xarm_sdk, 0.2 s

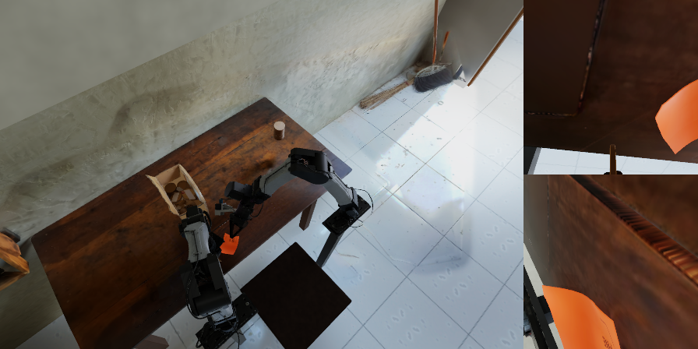R 237 106 12, -25 77 -58, 20 -55 -81, 0. L 193 212 59, -18 -8 -98, 23 -97 4, 2. Camera -175 300 1147, 41 -35 -84, -65 -76 0
right.set_servo_cartesian([237.1, 106.4, 11.8, -125.8, -1.1, 18.9])
right.set_gripper_position(0)
left.set_servo_cartesian([193.3, 211.6, 59.2, 177.8, 11.0, 13.0])
left.set_gripper_position(14)

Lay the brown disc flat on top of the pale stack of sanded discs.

right.set_servo_cartesian([234.4, 100.5, 0.2, -128.3, 0.6, 18.1])
left.set_servo_cartesian([204.9, 205.7, 61.6, 174.3, -3.3, 13.7])
left.set_gripper_position(0)
